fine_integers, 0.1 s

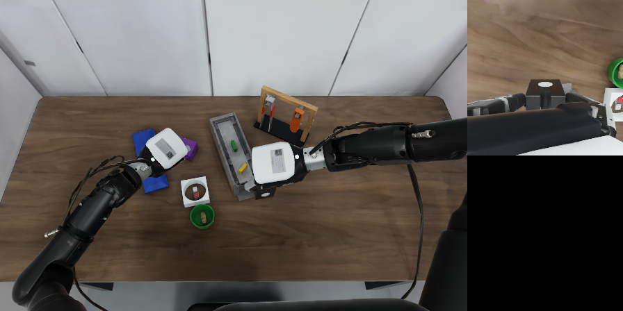R 354 -55 135, -10 -2 -99, -17 99 0, 49, tips -49 122 171, -45 188 168, -39 123 101, -55 122 97, -76 121 92. L 467 203 74, 27 22 -94, 54 -84 -4, 78, tips 33 107 180, 31 204 175, 27 120 107, 46 120 106, 66 124 106. Camera 71 40 828, 47 -2 -88, -4 -100 0
35401,-5461,13488,2566,-30291,139,4907,-4888,12247,17140,-4454,18824,16772,-3940,12278,10085,-5531,12156,9664,-7594,12147,9166,46745,20283,7384,-28466,-8195,-4941,7822,3299,10706,18033,3117,20415,17488,2742,12011,10705,4626,11982,10644,6644,12359,10562

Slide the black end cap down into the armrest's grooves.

36755,-2986,14849,3893,-30320,139,0,-4889,12245,17140,-4452,18808,16771,-3940,12278,10083,-5531,12156,9662,-7591,12147,9157,46463,22705,7424,-28897,-7281,-4543,8794,3307,10632,18034,3126,20485,17475,2740,12013,10685,4626,11982,10643,6644,12359,10562
